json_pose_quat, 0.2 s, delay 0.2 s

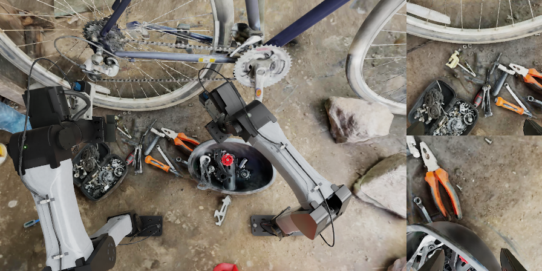R 308 -34 204, 26 23 -94, 65 -76 0, 54. L 279 303 306, 49 -1 -87, -2 -100 0, 92. Camera 50 19 910, 31 -1 -95, -1 -100 1
{"right": {"position": [0.308, -0.034, 0.204], "rotation": [0.063, -0.924, -0.340, -0.164], "gripper": 0.054}, "left": {"position": [0.279, 0.303, 0.306], "rotation": [0.002, 0.967, -0.011, 0.255], "gripper": 0.092}}

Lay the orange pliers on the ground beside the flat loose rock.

{"right": {"position": [0.320, 0.020, 0.182], "rotation": [0.076, -0.900, -0.397, -0.164], "gripper": 0.048}}
